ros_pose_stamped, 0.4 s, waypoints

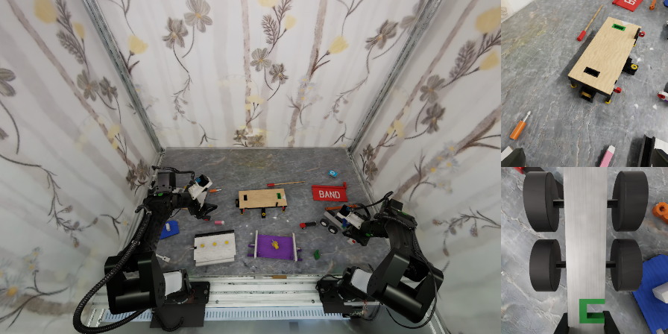R 200 -344 86, 28 35 -89, 76 -65 -2, 23. L 304 217 177, 41 -70 -58, -86 -51 0, 94. Camera -127 63 893, 64 -2 -77, -1 -100 1
right_pose: {position: {x: 0.1996, y: -0.3442, z: 0.0863}, orientation: {x: -0.884, y: -0.404, z: -0.208, w: 0.105}}
right_gripper: {position: 0.0234}
left_pose: {position: {x: 0.3041, y: 0.2168, z: 0.1769}, orientation: {x: 0.773, y: -0.438, z: 0.398, w: 0.228}}
left_gripper: {position: 0.0944}

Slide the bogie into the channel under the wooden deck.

right_pose: {position: {x: 0.3333, y: -0.3085, z: 0.0996}, orientation: {x: -0.785, y: -0.595, z: -0.144, w: 0.093}}
right_gripper: {position: 0.0095}
left_pose: {position: {x: 0.3041, y: 0.2170, z: 0.1770}, orientation: {x: 0.773, y: -0.439, z: 0.398, w: 0.228}}
